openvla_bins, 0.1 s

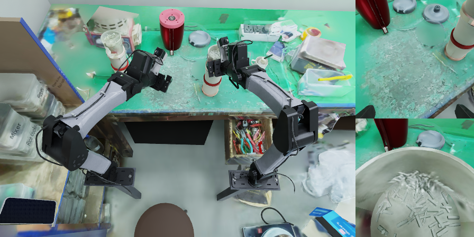R 178 -247 895, -24 -41 88, 95 -26 14, 92. L -70 -179 835, 38 -30 87, 86 46 -22, 92. Camera 892, 1 -46 -89

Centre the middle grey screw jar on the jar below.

129 129 127 128 128 127 255 128 128 128 128 128 128 255
